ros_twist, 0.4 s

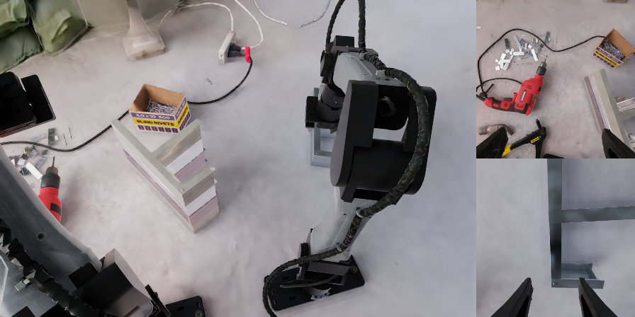R 315 -299 100, 19 -9 -98, -39 -92 0, 49. L 254 265 362, 54 13 -83, 22 -98 -1, 93. Camera -123 31 712, 55 -15 -82, -26 -96 0

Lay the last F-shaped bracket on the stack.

right_twist: {linear: {x: 0.014, y: -0.008, z: -0.018}, angular: {x: -0.02, y: -0.05, z: -0.01}}
right_gripper: {position: 0.050}
left_twist: {linear: {x: 0.000, y: 0.000, z: 0.000}, angular: {x: 0.00, y: 0.00, z: 0.00}}
left_gripper: {position: 0.093}
